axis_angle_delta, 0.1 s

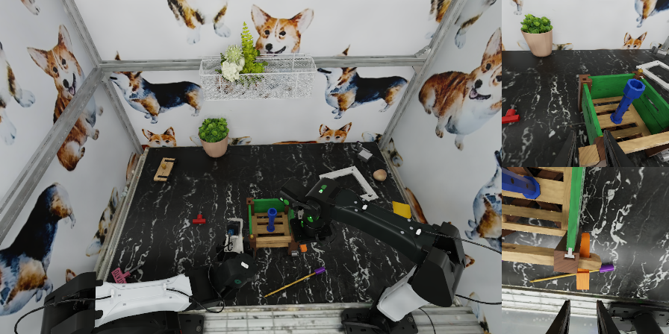R 196 -103 158, 3 0 -100, 13 -99 0, 26. L 216 87 172, 93 -21 -31, -19 -98 9, 27. Camera -130 61 891, 64 -1 -76, -3 -100 -1

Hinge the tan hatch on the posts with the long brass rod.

right position: 0.0 0.0 0.0; rotation: -0.13 0.47 0.88 0.4; gripper: 2.5
left position: 2.6 2.4 -0.1; rotation: 0.32 0.72 0.62 4.2
